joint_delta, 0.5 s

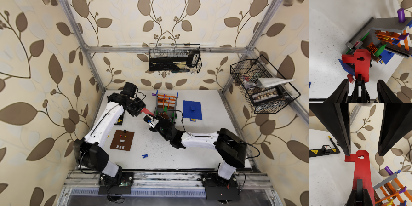R joints 60 102 57 33 24 -29, 317 106 207, 80 57 -19, 57 -62 54, 7. L joints -18 87 88 -61 14 -64, 342 156 249, 39 -37 -84, 57 -63 54, 44. Camera -127 70 889, 63 1 -78, 1 -100 -1

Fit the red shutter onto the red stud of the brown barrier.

R500500500500500500493 L490513459554493486501
